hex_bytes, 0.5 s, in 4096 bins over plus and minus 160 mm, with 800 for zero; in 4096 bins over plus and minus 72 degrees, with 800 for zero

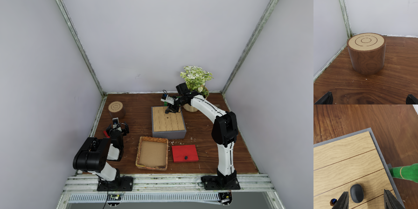R 76 709 569, -59 77 24, 29 -8 95, 49. L -281 765 467, -27 21 94, 96 9 25, 94. Camera 873, -1 76 65, 100 1 0

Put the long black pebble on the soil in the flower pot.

77A80489B8207CF827796800800800800800800000
